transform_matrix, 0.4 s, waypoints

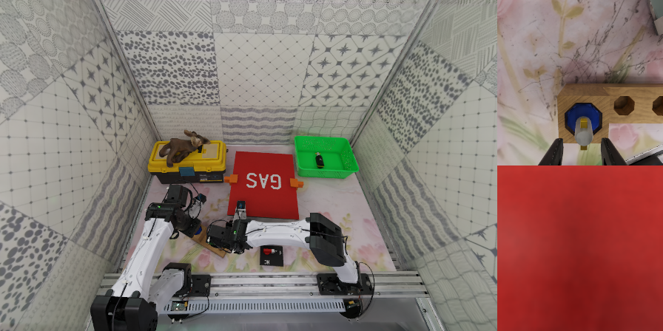R 206 93 88, 67 -5 -74, -8 -100 -1, 34. L 182 277 123, 24 -13 -96, -49 -87 0, 34. Camera -132 80 886, 63 -2 -77, -1 -100 2
right matrix: 0.736 -0.082 0.672 0.206 -0.068 -0.997 -0.048 0.093 0.673 -0.010 -0.739 0.088; gripper: 0.034
left matrix: 0.836 -0.495 0.238 0.182 -0.477 -0.869 -0.131 0.277 0.272 -0.004 -0.962 0.123; gripper: 0.034

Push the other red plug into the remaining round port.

right matrix: 0.741 -0.082 0.667 0.202 -0.068 -0.997 -0.048 0.094 0.668 -0.010 -0.744 0.088
left matrix: 0.843 -0.486 0.229 0.186 -0.468 -0.874 -0.130 0.274 0.264 0.002 -0.965 0.097
